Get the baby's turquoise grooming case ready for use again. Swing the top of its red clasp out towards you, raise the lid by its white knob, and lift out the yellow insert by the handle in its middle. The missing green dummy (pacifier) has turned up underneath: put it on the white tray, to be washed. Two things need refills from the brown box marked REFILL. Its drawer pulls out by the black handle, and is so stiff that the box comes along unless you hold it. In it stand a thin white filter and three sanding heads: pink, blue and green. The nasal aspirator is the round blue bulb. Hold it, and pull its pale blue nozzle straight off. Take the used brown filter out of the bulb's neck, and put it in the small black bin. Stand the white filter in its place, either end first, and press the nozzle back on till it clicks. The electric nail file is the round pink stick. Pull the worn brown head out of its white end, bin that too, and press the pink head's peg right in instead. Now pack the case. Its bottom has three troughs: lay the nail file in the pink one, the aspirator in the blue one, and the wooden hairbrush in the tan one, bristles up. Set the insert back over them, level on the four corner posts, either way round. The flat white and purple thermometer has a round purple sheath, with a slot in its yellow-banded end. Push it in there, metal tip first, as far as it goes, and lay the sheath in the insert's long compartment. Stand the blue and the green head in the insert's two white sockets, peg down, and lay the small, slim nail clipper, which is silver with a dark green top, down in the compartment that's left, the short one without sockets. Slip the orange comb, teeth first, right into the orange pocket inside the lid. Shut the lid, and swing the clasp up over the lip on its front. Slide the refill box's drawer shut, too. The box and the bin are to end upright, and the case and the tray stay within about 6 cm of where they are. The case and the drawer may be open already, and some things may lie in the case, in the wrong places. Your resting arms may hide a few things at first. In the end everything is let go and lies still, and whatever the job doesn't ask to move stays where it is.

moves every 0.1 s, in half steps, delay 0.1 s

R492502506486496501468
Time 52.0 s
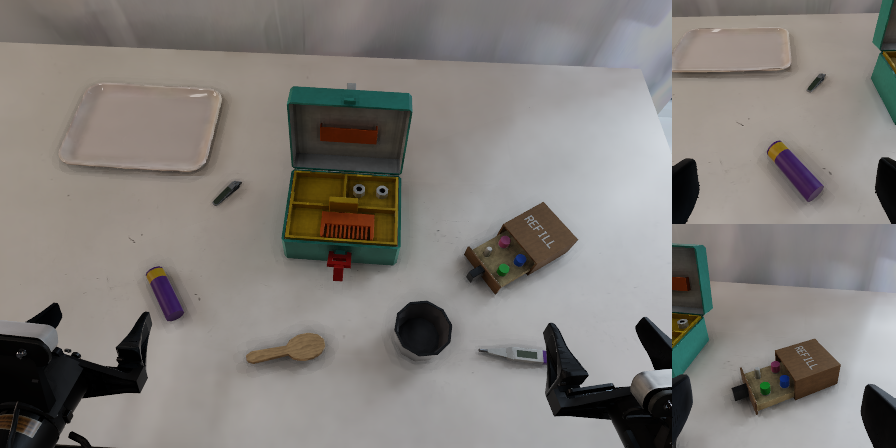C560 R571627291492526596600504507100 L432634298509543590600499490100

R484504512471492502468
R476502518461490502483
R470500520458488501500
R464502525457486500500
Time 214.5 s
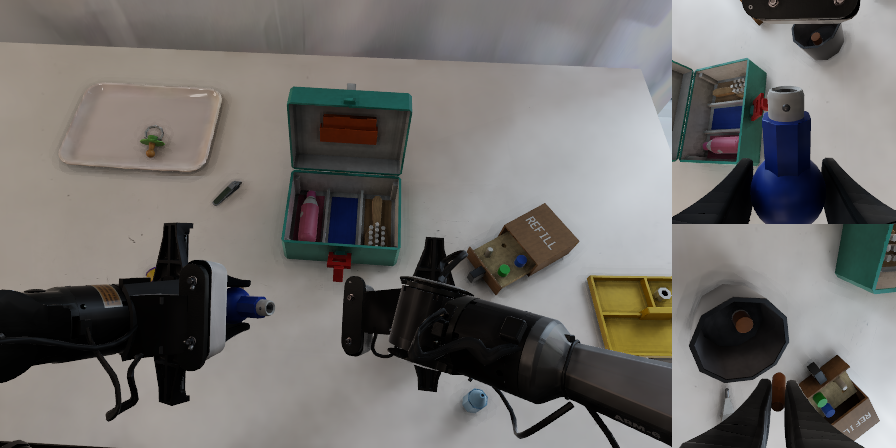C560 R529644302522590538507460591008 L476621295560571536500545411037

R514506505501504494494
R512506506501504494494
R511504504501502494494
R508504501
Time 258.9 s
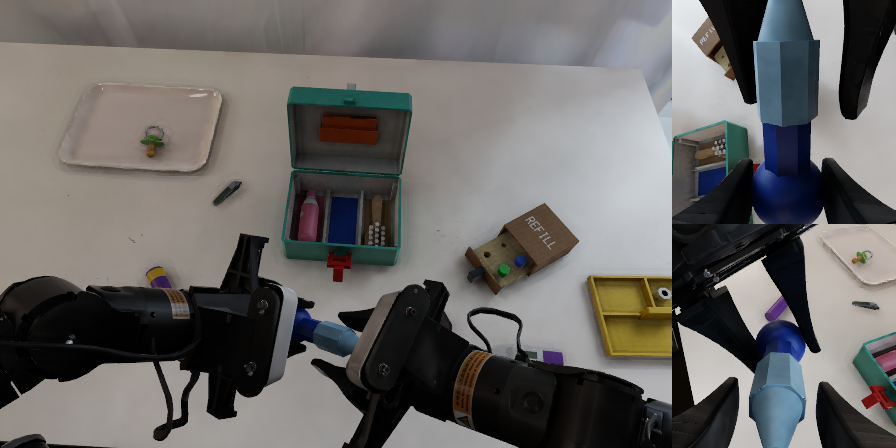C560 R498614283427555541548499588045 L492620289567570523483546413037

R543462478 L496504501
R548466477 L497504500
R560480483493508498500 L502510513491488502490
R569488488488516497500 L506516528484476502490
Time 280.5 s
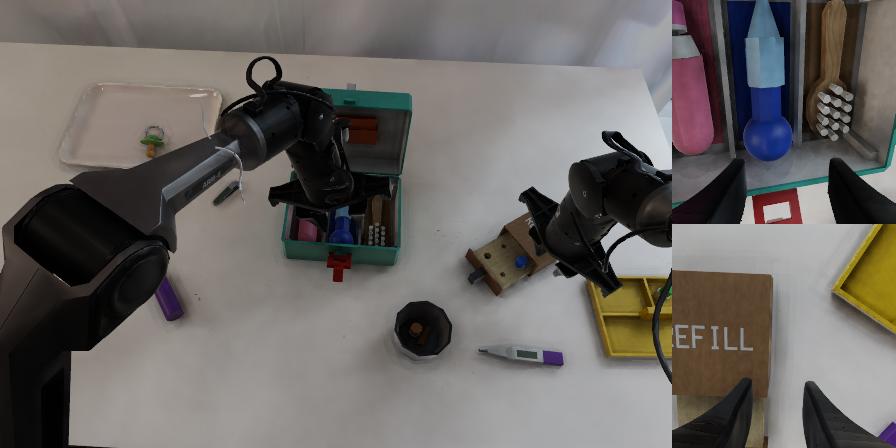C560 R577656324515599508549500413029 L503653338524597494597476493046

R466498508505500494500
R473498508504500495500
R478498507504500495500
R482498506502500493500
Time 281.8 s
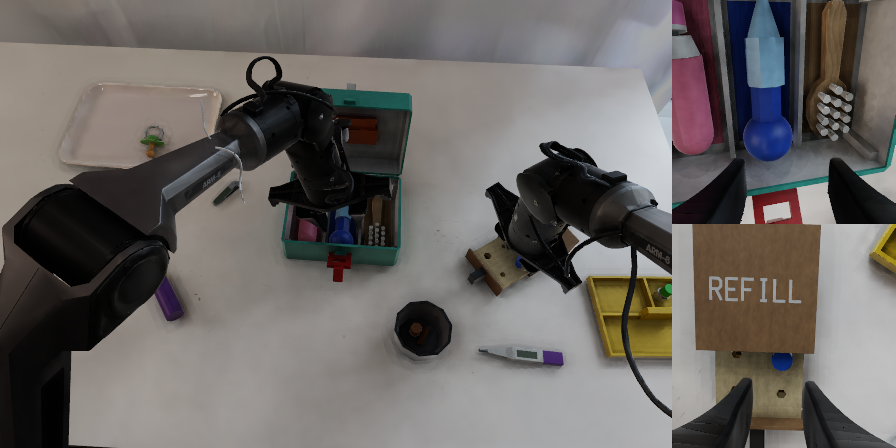C560 R568655327519597513548502412029 L503653338524597494597476493046

hold
R504514499500498497500
R508526501500496497500
R510534503499494498500
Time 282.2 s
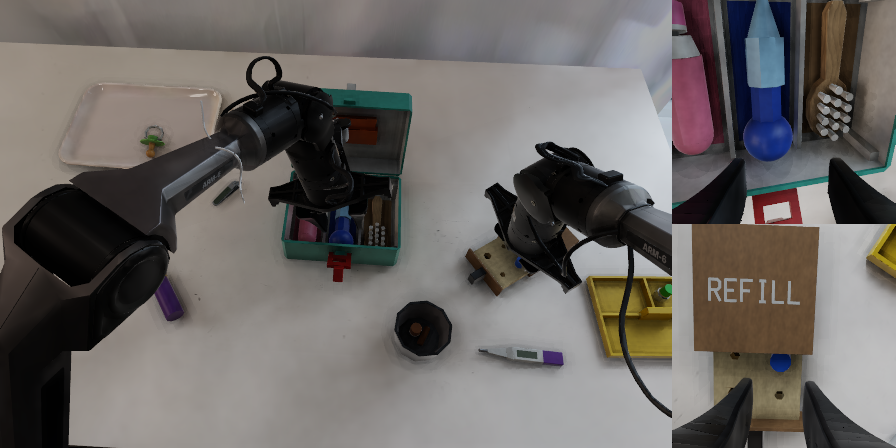C560 R568656326521597512549500413029 L503653338524597494597476493046

R508532501
R507528500
R507524500
R509522498
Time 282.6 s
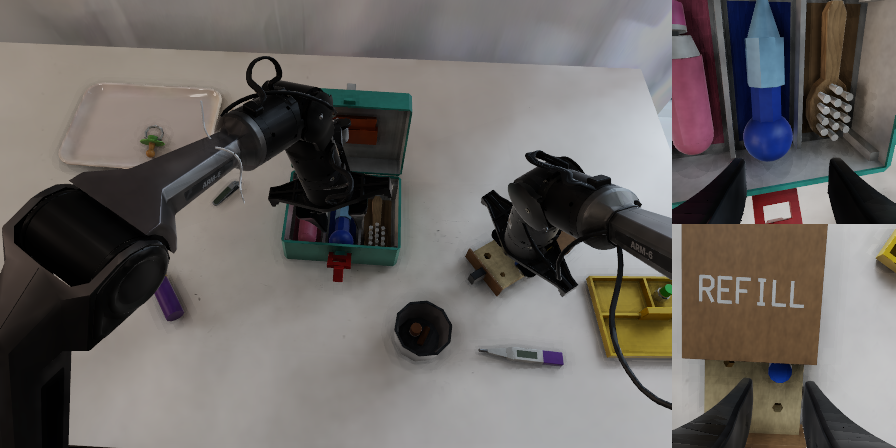C560 R568660327521597512550499414029 L503653338524597494597476493046

R509522498
R510522500
R510522500
R507516500
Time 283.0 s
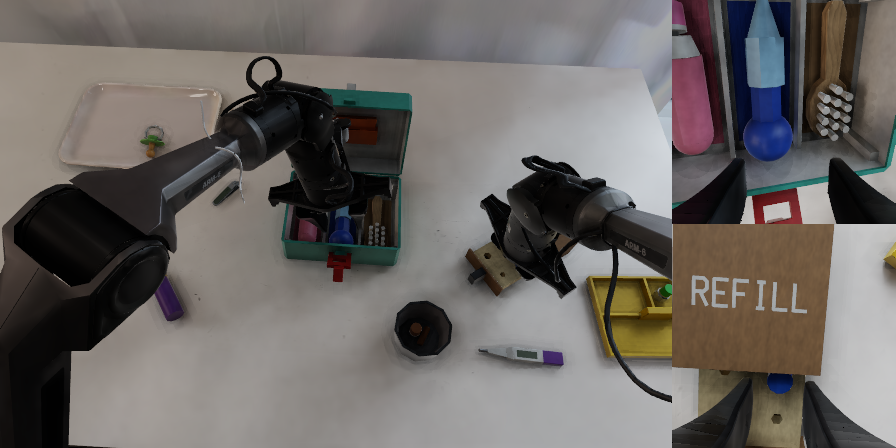C560 R569663327521597512551499414029 L503653338524597494597476493046

R505512496
R505508496
R505506496
R505506496
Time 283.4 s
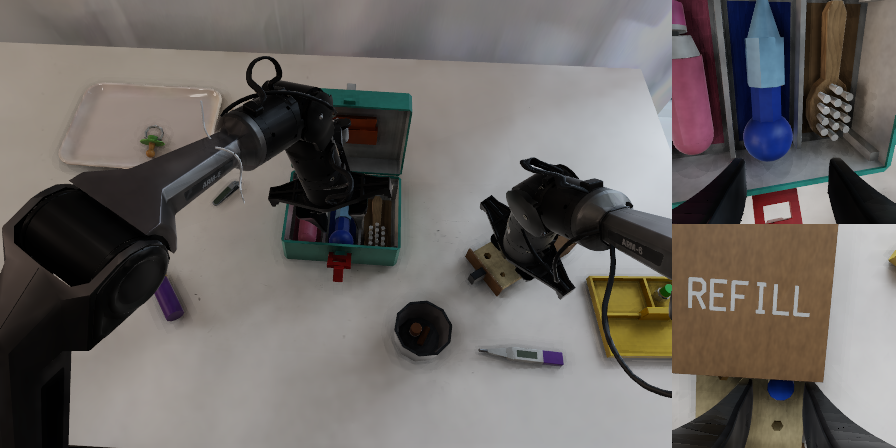C560 R569664327521597512551499414029 L503653338524597494597476493046

R505506496
R505504496
R503502498
hold
hold
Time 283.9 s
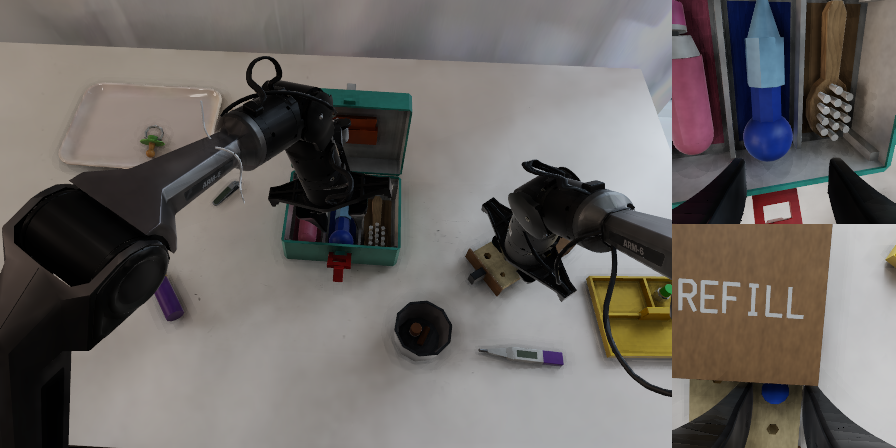C560 R570665327521597512551499414029 L503653338524597494597476493046

hold
R500500500500500500472
R500500500500500500472
R500500500500500500486
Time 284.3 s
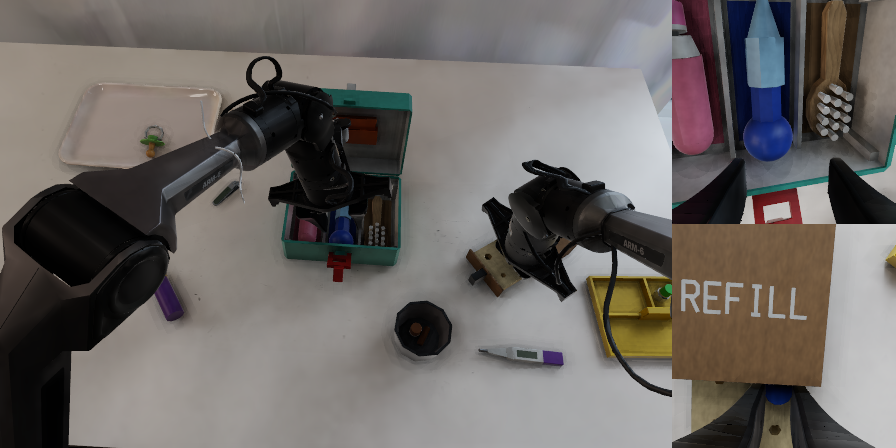C560 R570665327521597512551499414014 L503653338524597494597476493046

R500500500500500500488
R500500500500500500488
R500500500500500500488
R497488500
R495476496
R491448494
R484422492
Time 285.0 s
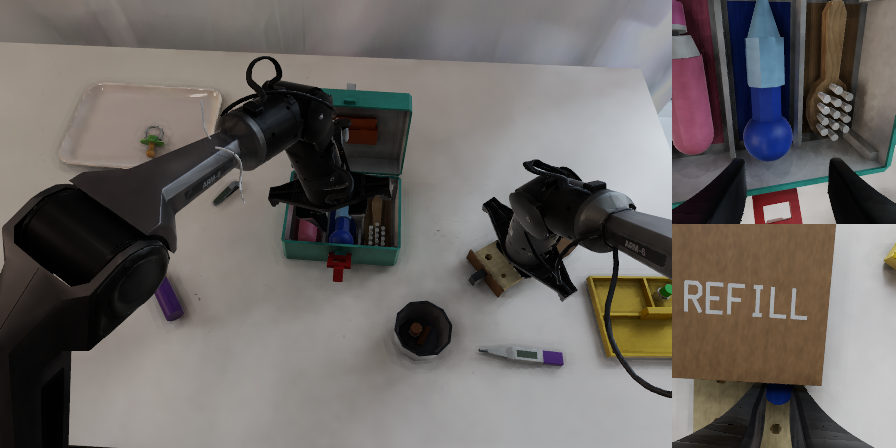C560 R570663327521597512551499414014 L503653338524597494597476493046

R485436496
R486462498
R488484501
R490488503
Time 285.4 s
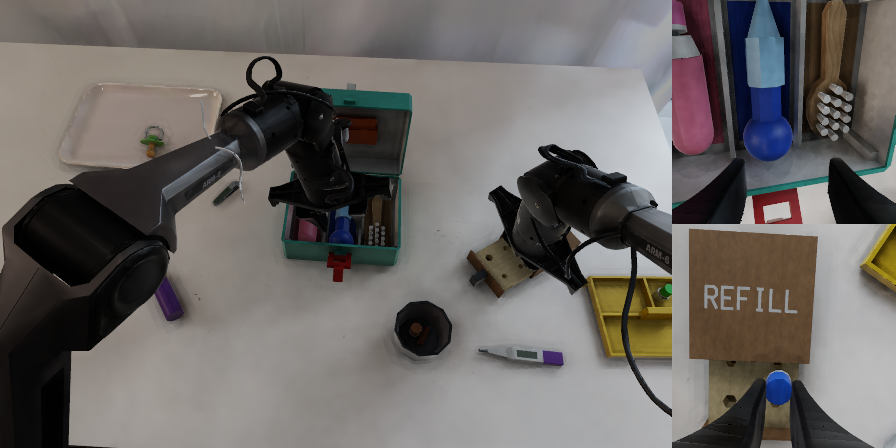C560 R570656326522597512550499413014 L503653338524597494597476493046

R490488503
R490490503
R491492502
R496494501
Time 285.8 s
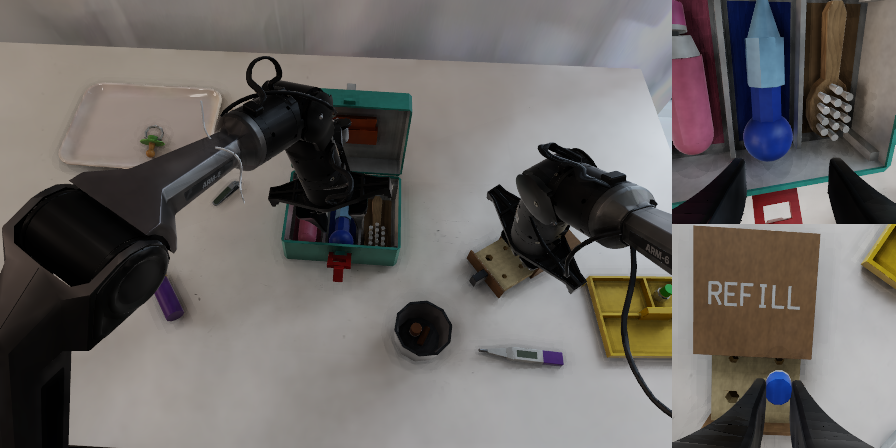C560 R569655326521597512550499414014 L503653338524597494597476493046

R498496501
hold
hold
hold
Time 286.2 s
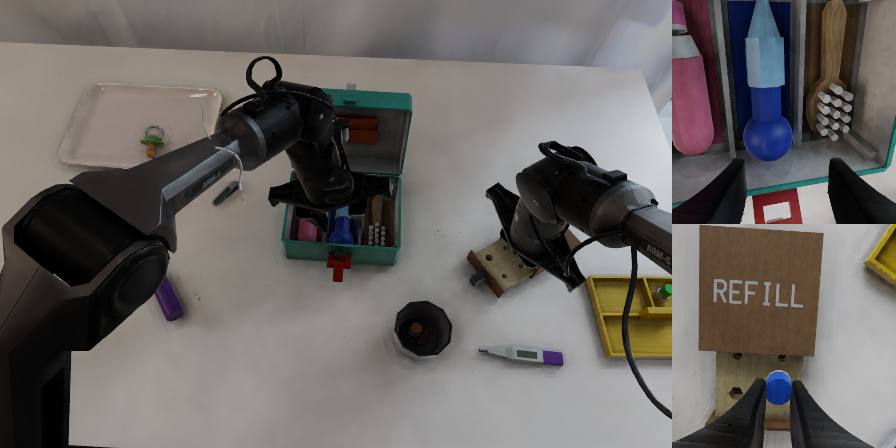C560 R568654326521597512550500414014 L503653338524597494597476493046

hold
R535470494
R573442488
R594446485498500501490
R595468484
R591486484
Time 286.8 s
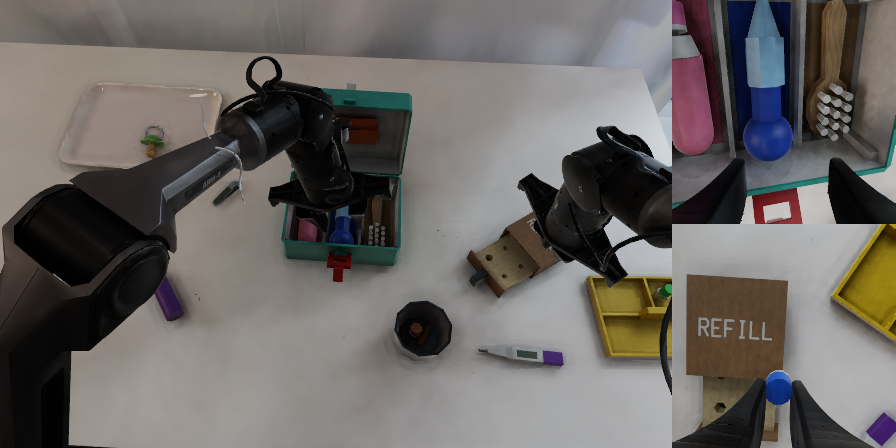C560 R579647325520597513551501414014 L503653338524597494597476493046

R563496488
R564502485
R570504483497500502490
R586506481
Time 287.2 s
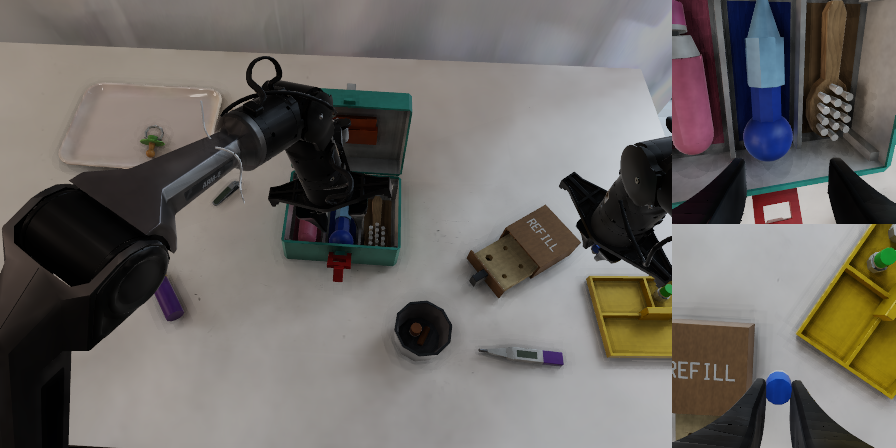C560 R591645323520597512551500414014 L503653338524597494597476493046

R565506486
R563506488
R570506487498500501490
R583504488
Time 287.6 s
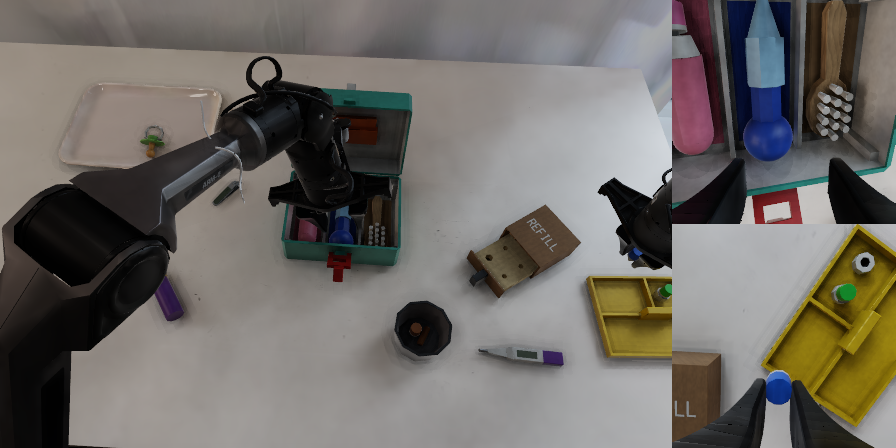C560 R602645320519598510551499414014 L503653338524597494597476493046

R564504492
R565508494
R572514493
R587516492
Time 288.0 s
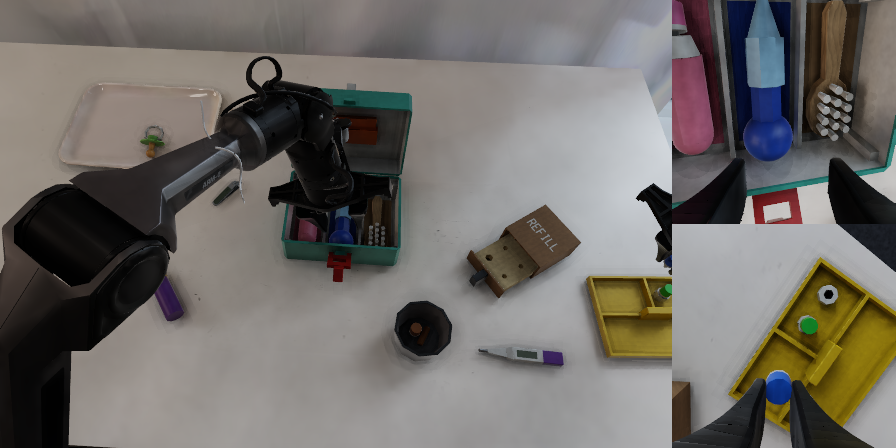C560 R613644318518598509551498414014 L503653338524597494597476493046

R565514496501502502490
R556526498
R550536500
R550542500
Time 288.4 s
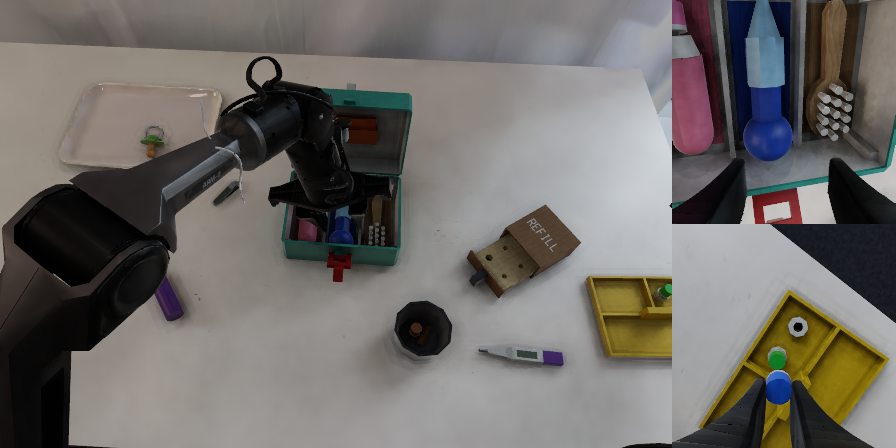C560 R624647316517598508550499413014 L503653338524597494597476493046

R546538501
R533528500
R520528503
R512528503
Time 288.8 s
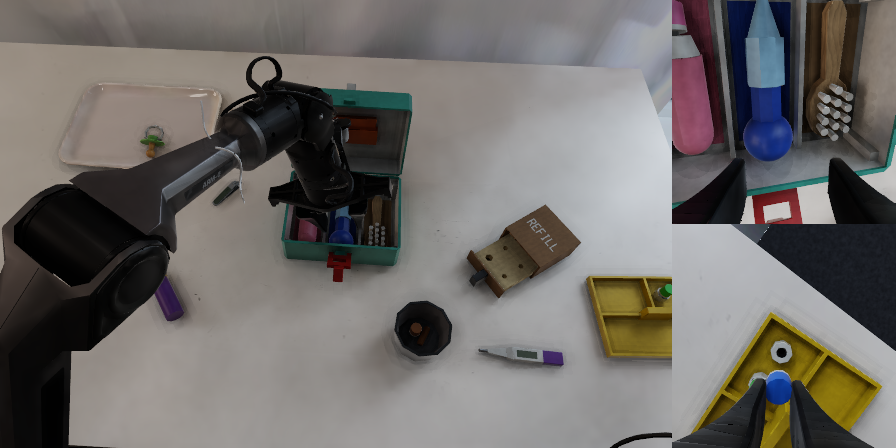C560 R630652316517598509550499414014 L503653338524597494597476493046

R508530501
R506532498
R505532496
R505532496
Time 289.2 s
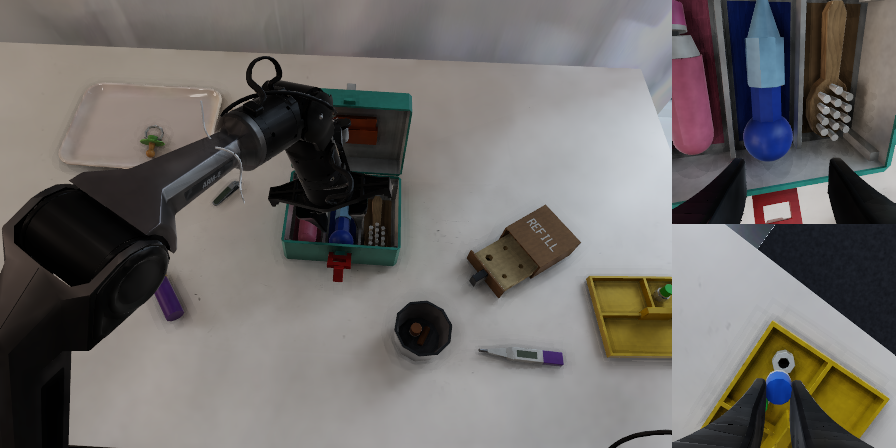C560 R630654317517598510550500414014 L503653338524597494597476493046

R506532495
R505526494
R505520494
R504516495
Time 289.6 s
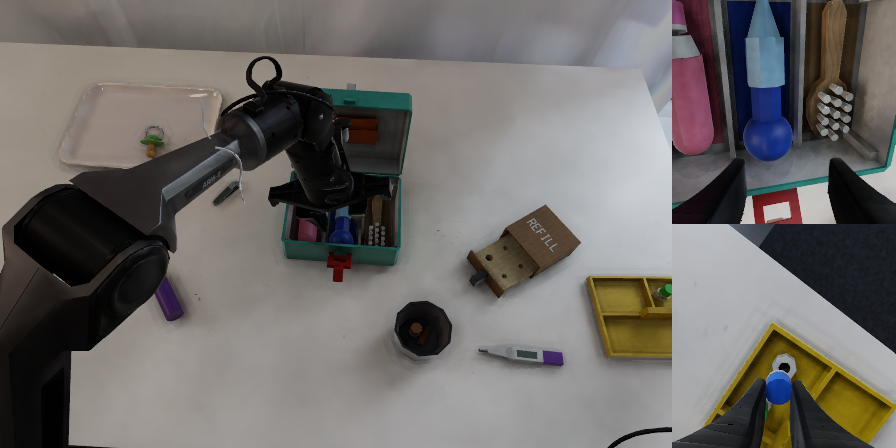C560 R630657317517598510551500414014 L503653338524597494597476493046

R504514495
R505514494
R505514494
R504512495
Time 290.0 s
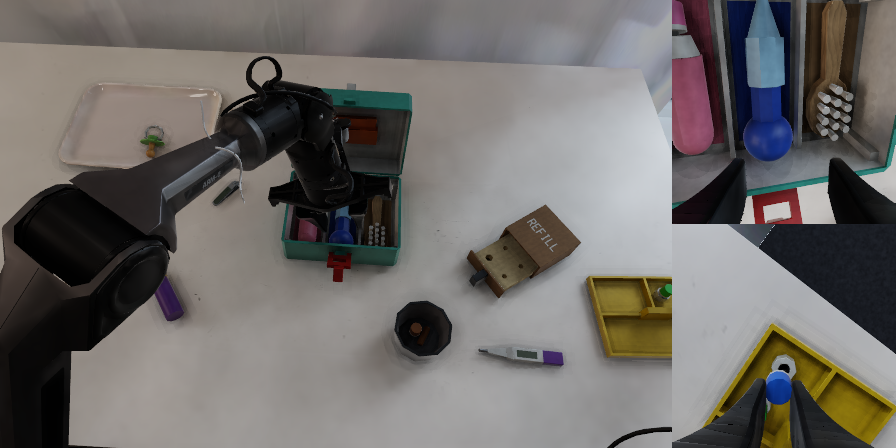C560 R631658317517598510550500414014 L503653338524597494597476493046

R502506496
hold
hold
hold
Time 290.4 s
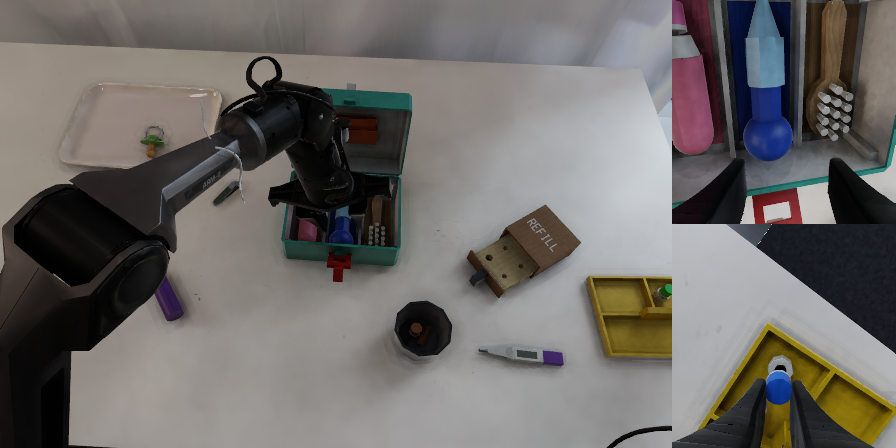C560 R631659316517598509550500413014 L503653338524597494597476493046

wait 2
R500506500498500501490
R499512498
R499512498
R499512498
R499514498500500503490
R500512500
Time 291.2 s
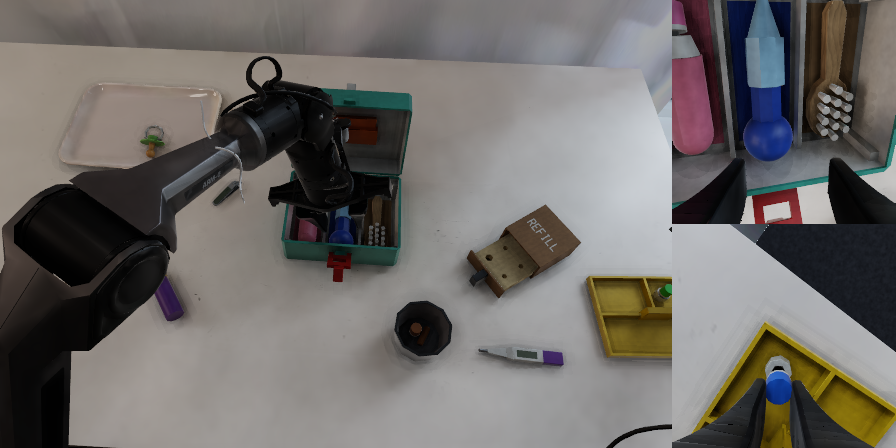C560 R631661316517598509550499414014 L503653338524597494597476493046

R500508500
R497504502
R497502502
R497500502
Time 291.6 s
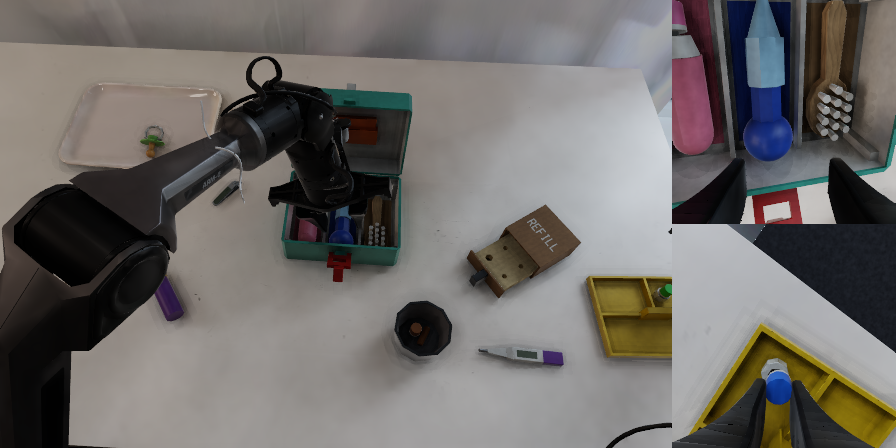C560 R631662315516598508550499413014 L503653338524597494597476493046

R497500502
hold
R497500502
R495500504
R497500502
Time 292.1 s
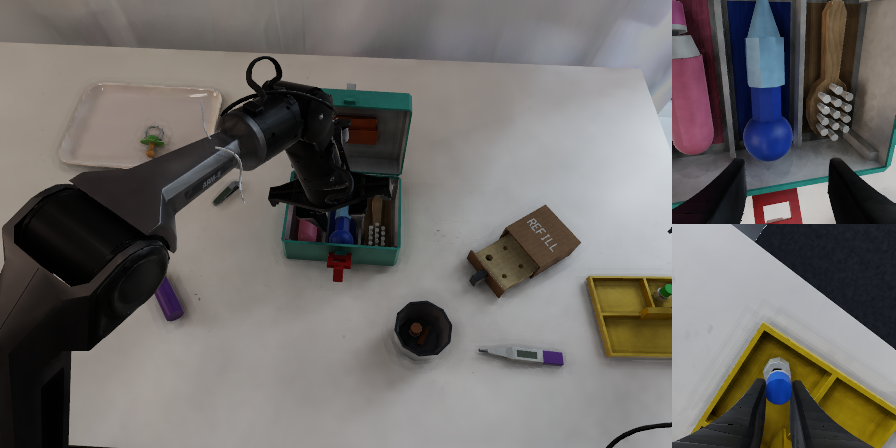C560 R631662316516598508550499413014 L503653338524597494597476493046

hold
R497500502
R497500502
R497500502
R498504501
R498508501
R498512501
R498514501501500502490
R500516500
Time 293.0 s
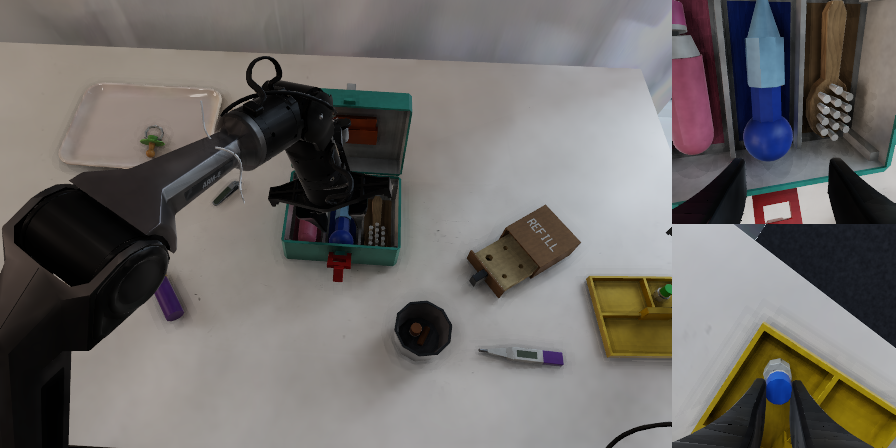C560 R631663316515598508550500413014 L503653338524597494597476493046

R500516500
R498512501
R498506501
hold
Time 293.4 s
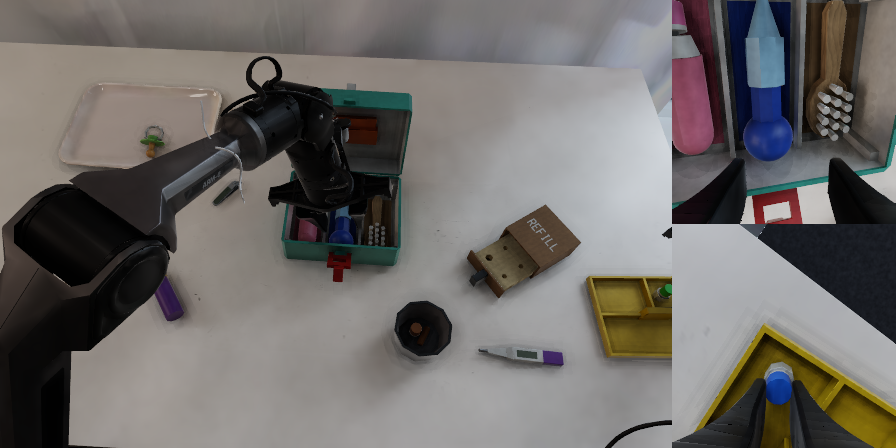C560 R631665316515599509550500413014 L503653338524597494597476493046

R499504498
hold
hold
hold
R500500500
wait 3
R500500500500500500517
R500500500500500500517
R500500500500500500512
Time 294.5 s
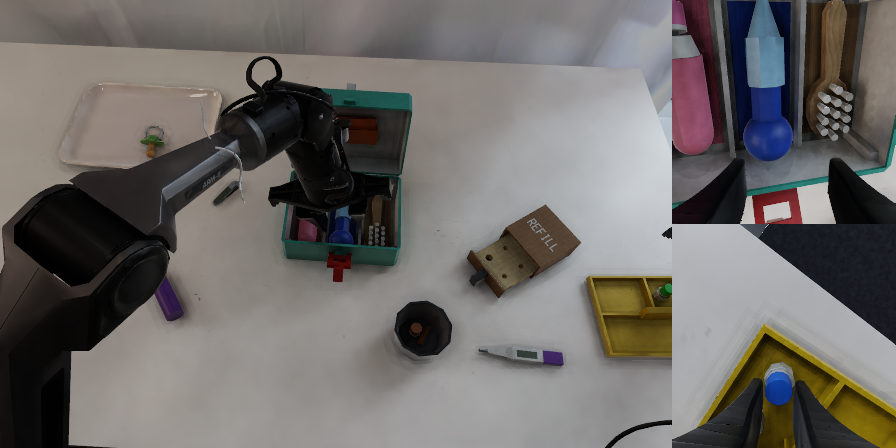C560 R631666316515598509550500413023 L503653338524597494597476493046

hold
R501496502
R501496502
R499460498502498499500
R495424496502494499500
R490426493503480498500
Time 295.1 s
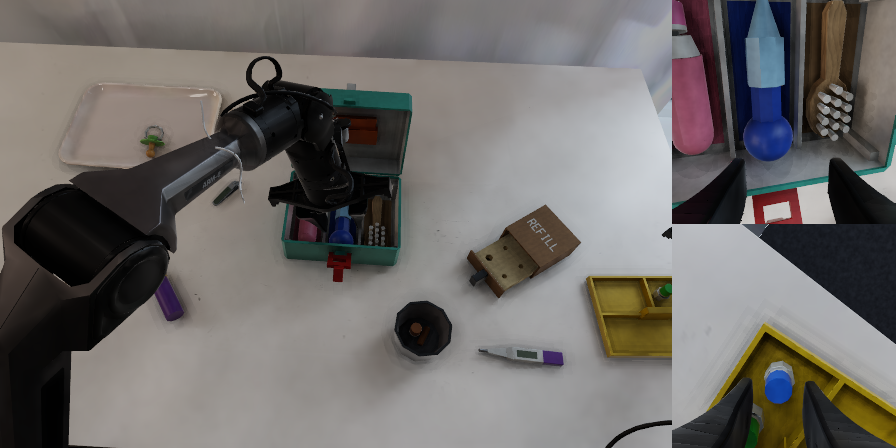C560 R630664316515598509551500414029 L503653338524597494597476493046

R486446488506468498500
R486472488506460498500
R485486484506458498500
R486490485506458495500
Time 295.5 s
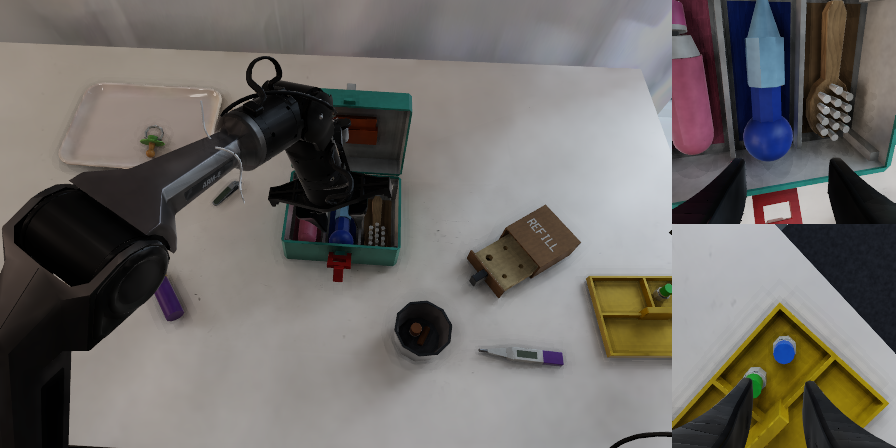C560 R628656314513598514565502424029 L503653338524597494597476493046

R486490485509456496500
R486488488509456496500
R486488488509456496500
R486488488509458496500
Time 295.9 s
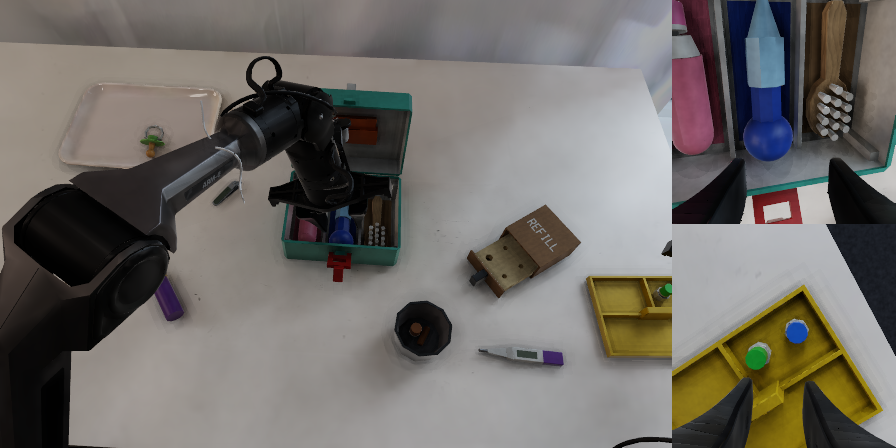C560 R624655312509598520582504443029 L503653338524597494597476493046

R488490487509458496500
R488490487509458496500
R486490488508456494500
R486490488508460494500
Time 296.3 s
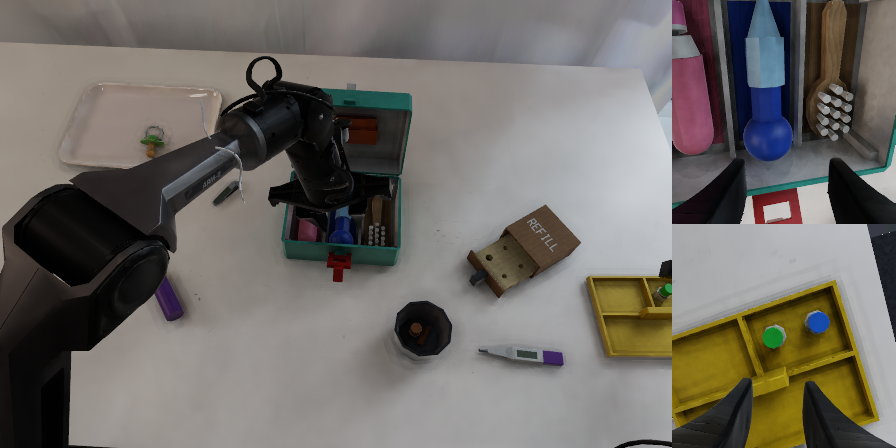C560 R621654309505597526594505466029 L503653338524597494597476493046

R486490488508464497500
R489492488506470498500
R489492488504472499500
R486492488504470499500
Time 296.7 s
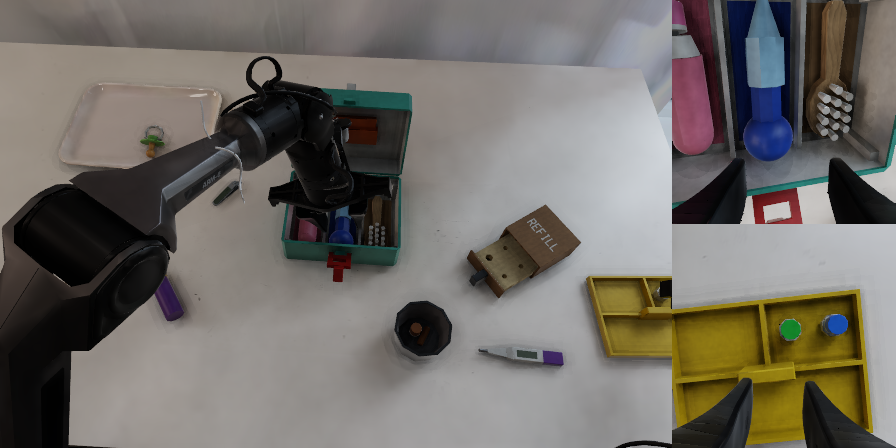C560 R619654308501595530599503486029 L503653338524597494597476493046

R485492486504472499500
R488494491503482500500
R492496493501492502500
R495496496
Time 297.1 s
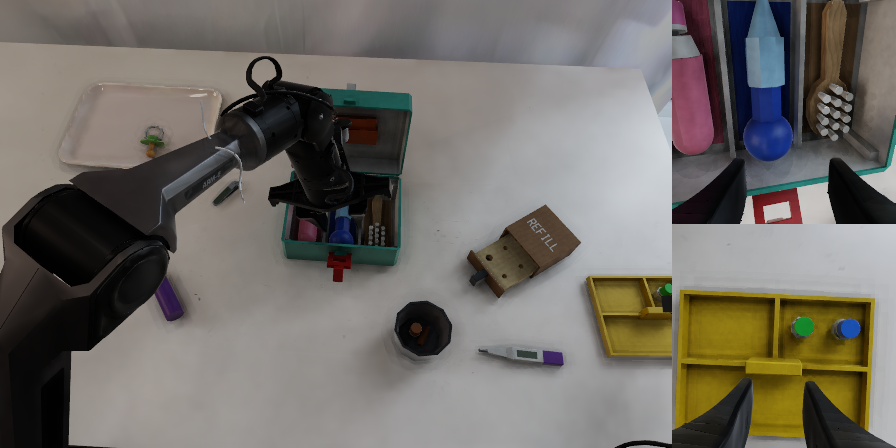C560 R618653307498595532600502499029 L503653338524597494597476493046

R498496497
R498496497
R498496497
R498496497
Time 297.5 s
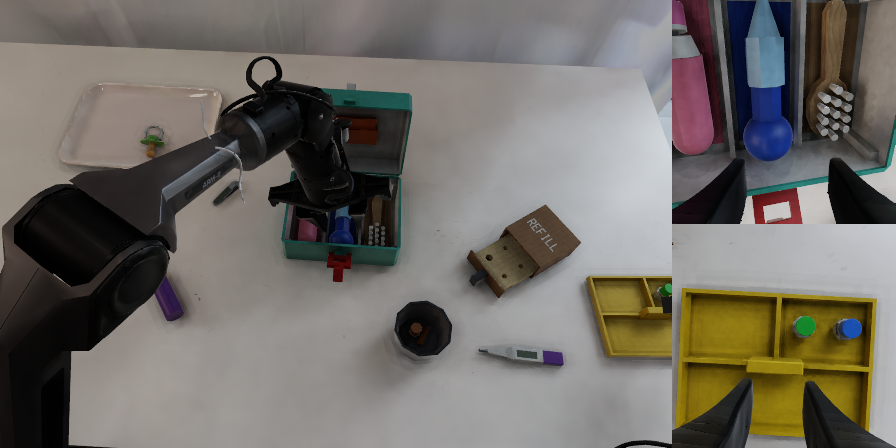C560 R618653307498595532600502500029 L503653338524597494597476493046

R499496498
hold
hold
hold
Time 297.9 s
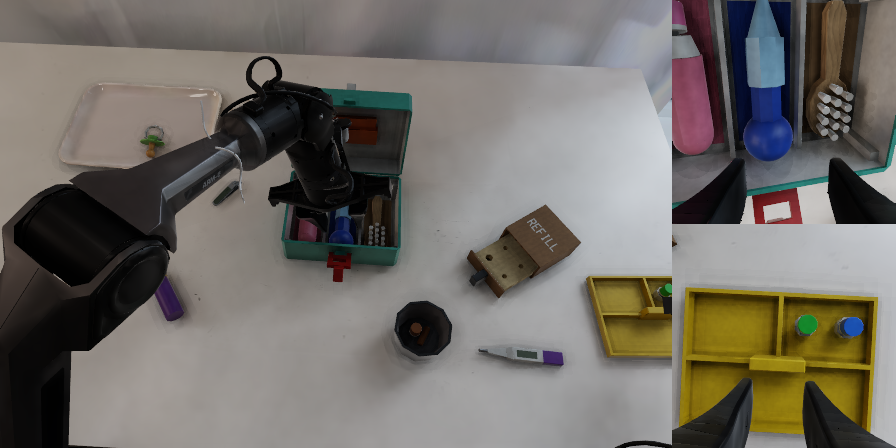C560 R617653306497595532600503500029 L503653338524597494597476493046

hold
R500500500500500500539
R500500500500500500539
R500500500500500500524
R500500500500500500505
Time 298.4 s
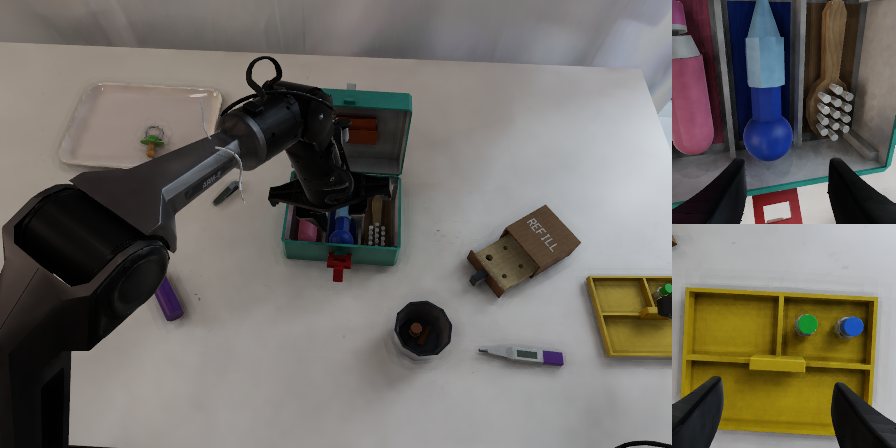C560 R617653306497595532600503500065 L503653338524597494597476493046

hold
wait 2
R498522507502500499500
R497538510502500496500
R497548512
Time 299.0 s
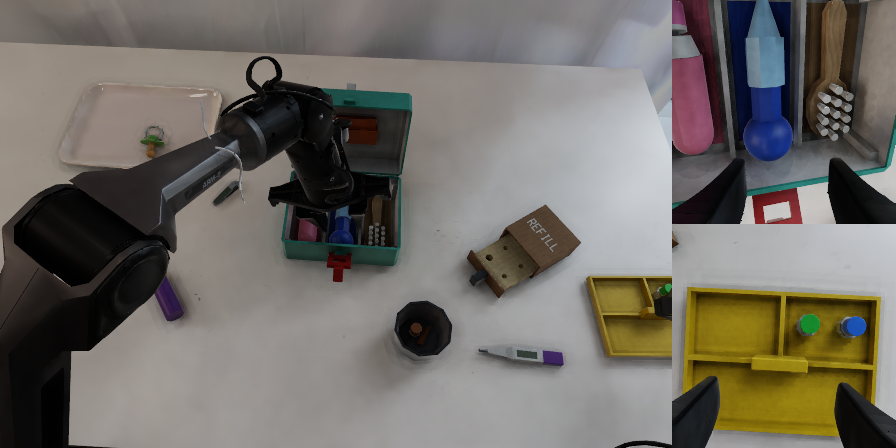C560 R617654306497595532600503499068 L503653338524597494597476493046

R498546514
R497540512
R497534510
R499530508
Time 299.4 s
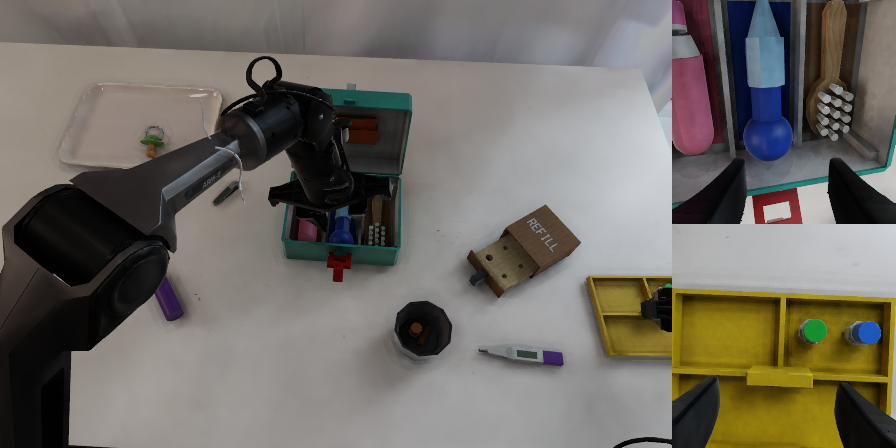C560 R617660308498594533600502499068 L503653338524597494597476493046

R500526507
R499526506
R499526506
R496526505
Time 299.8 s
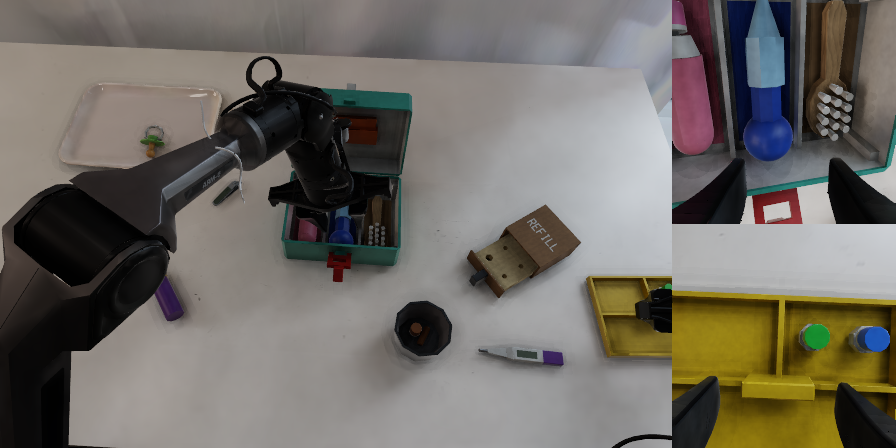C560 R617663309498594533600502499068 L503653338524597494597476493046

R498518504
R497512502
R498510501
R498510501
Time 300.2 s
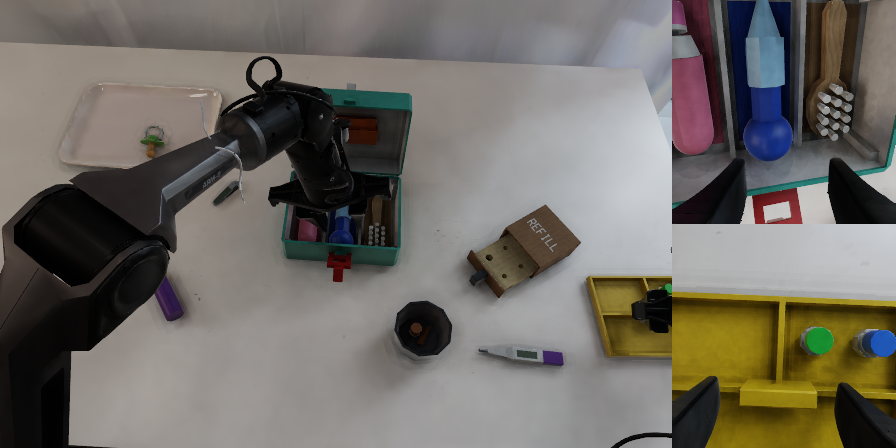C560 R617665309498594534600502499068 L503653338524597494597476493046

R498510501
R498508501
R497506500
R499504498
hold
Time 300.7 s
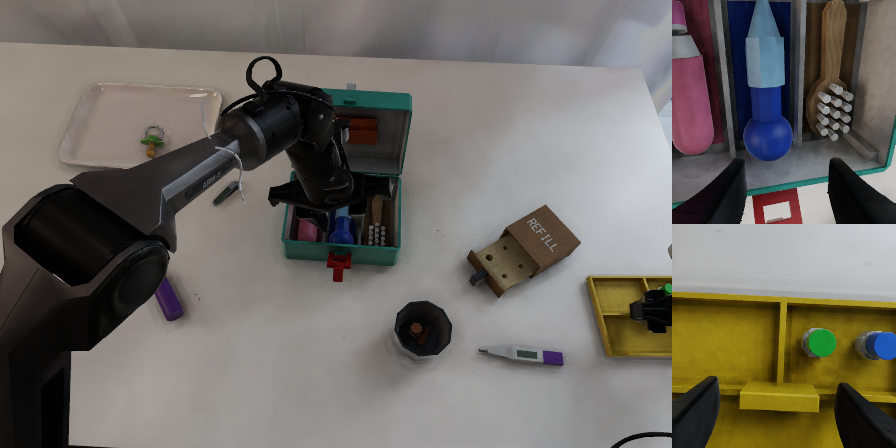C560 R617666309498594533600502499068 L503653338524597494597476493045

hold
hold
hold
R500500500500498500460
R500500500500498500460
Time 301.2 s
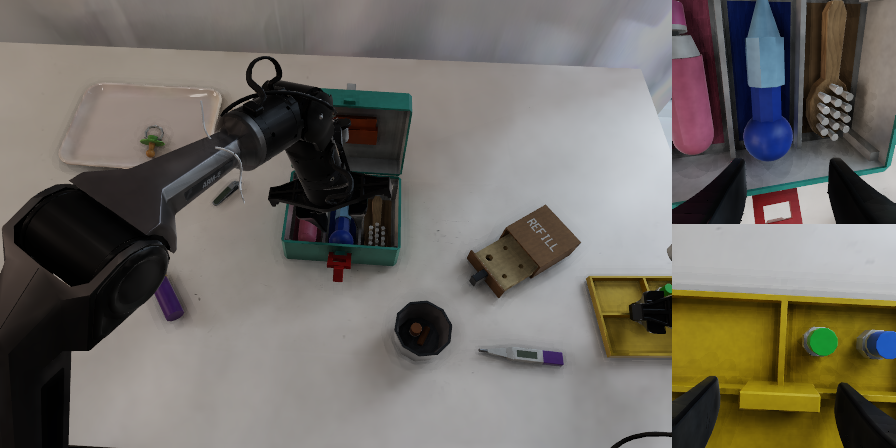C560 R617666309498594533600502500060 L503653338524597494597476493045

R500500500500500500460
R500500500500500500460
R500500500500500500460
R500500500500500500460
